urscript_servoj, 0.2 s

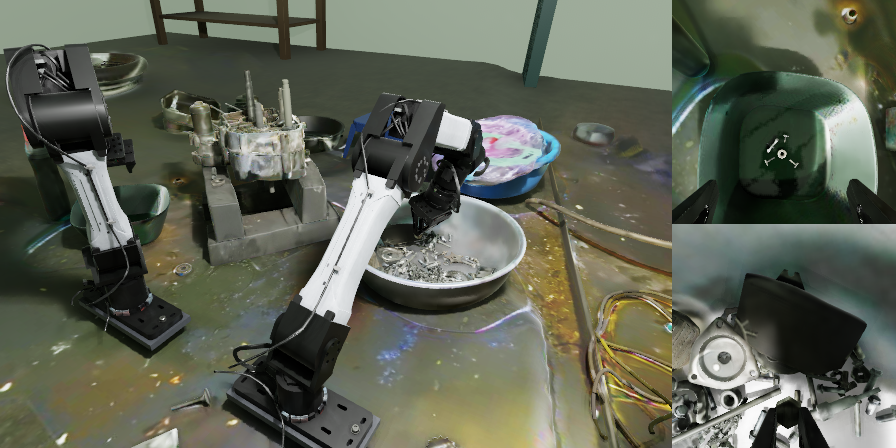R joints -4 136 115 -65 -19 -75, 479 -168 70, 9 33 -94, 94 -33 -3, 16. L joints 61 72 53 -37 5 5, 172 466 176, 34 44 -83, 80 -59 1, 88. Camera -295 -432 565, 73 45 -52, 53 -85 0
servoj([-0.0719, 2.3682, 2.0077, -1.1430, -0.3387, -1.3005]) # right
rq_move(212) # right
servoj([1.0592, 1.2576, 0.9198, -0.6466, 0.0806, 0.0887]) # left
rq_move(19) # left

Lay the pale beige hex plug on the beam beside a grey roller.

servoj([-0.0743, 2.3586, 2.0097, -1.1572, -0.3392, -1.2990]) # right
rq_move(226) # right
rq_move(20) # left
